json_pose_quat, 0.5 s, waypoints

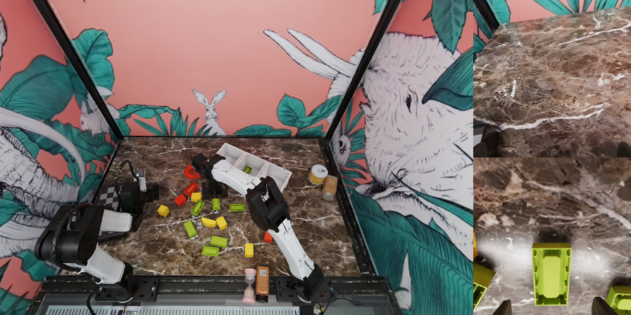R 337 23 52, 3 3 -100, 12 -99 -2, 55. L 386 336 81, 88 21 -42, 14 -97 -20, 91. Camera -118 -61 887, 63 -1 -77, 0 -100 1
{"right": {"position": [0.337, 0.023, 0.052], "rotation": [0.013, -0.998, -0.059, -0.016], "gripper": 0.055}, "left": {"position": [0.386, 0.336, 0.081], "rotation": [0.123, -0.841, -0.004, -0.526], "gripper": 0.091}}

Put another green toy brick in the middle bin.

{"right": {"position": [0.338, 0.024, 0.006], "rotation": [-0.005, -0.998, -0.059, 0.008], "gripper": 0.015}}
